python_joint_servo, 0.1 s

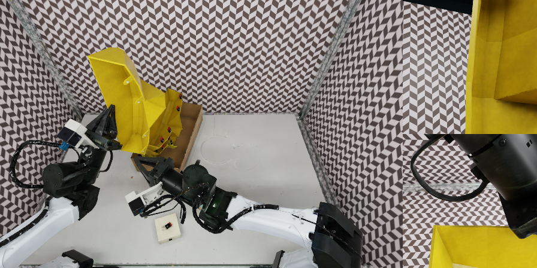R joints 63 81 54 34 3 -91, 223 107 349, 51 86 9, -5 -8 100, 14. L joints -22 62 37 66 7 2, 296 167 471, 65 -39 66, -44 -89 -9, 3. Camera -117 -60 870, 64 1 -77, 0 -100 0
right.servo_j([1.094, 1.422, 0.937, 0.585, 0.058, -1.586])
right.gripper.move(0.014)
left.servo_j([-0.389, 1.082, 0.654, 1.160, 0.124, 0.029])
left.gripper.move(0.003)

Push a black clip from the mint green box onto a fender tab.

right.servo_j([1.089, 1.441, 0.949, 0.593, 0.038, -1.588])
right.gripper.move(0.000)
left.gripper.move(0.000)
